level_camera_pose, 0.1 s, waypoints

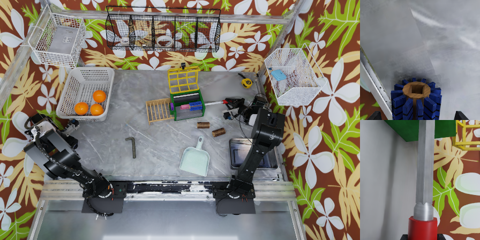R 290 912 637, -65 28 70, -9 -95 30, 24. L -541 933 378, -6 99 14, 91 11 -41, 64. Camera 981, 2 87 49, 100 -2 0
R573728409435528570491405530024 L365733344494599514591511459064

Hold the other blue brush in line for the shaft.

R572728409434528570492405530018 L364737345494599516590512459065
